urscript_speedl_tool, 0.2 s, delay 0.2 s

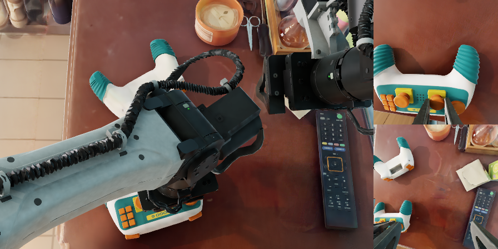R 178 500 306, -22 89 39, 97 15 19, 89. L 22 631 203, -2 99 11, 95 -1 30, 19. Camera 703, 6 89 44, 100 -7 0

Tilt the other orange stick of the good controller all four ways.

speedl(in_tool([0.000, 0.000, 0.000, 0.00, 0.00, 0.00]), a=5) # right
rq_move(12) # right
speedl(in_tool([0.010, 0.001, 0.001, 0.03, -0.37, 0.01]), a=5) # left
rq_move(221) # left
